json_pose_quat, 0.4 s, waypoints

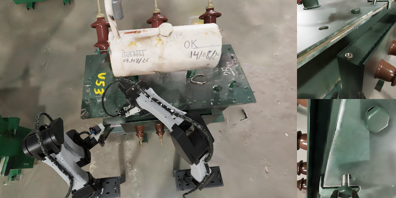R 336 -29 30, 16 -17 -97, 96 25 11, 15. L 275 165 -46, 59 -78 -22, -80 -59 -6, 22. Camera 58 -22 803, 38 -2 -92, -10 -100 -1
{"right": {"position": [0.336, -0.029, 0.030], "rotation": [0.113, 0.610, 0.784, -0.018], "gripper": 0.015}, "left": {"position": [0.275, 0.165, -0.046], "rotation": [0.261, 0.690, -0.368, 0.567], "gripper": 0.022}}

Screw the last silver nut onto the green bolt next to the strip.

{"right": {"position": [0.337, -0.027, 0.015], "rotation": [0.110, 0.606, 0.787, -0.026], "gripper": 0.000}, "left": {"position": [0.275, 0.166, -0.046], "rotation": [0.261, 0.690, -0.368, 0.566]}}
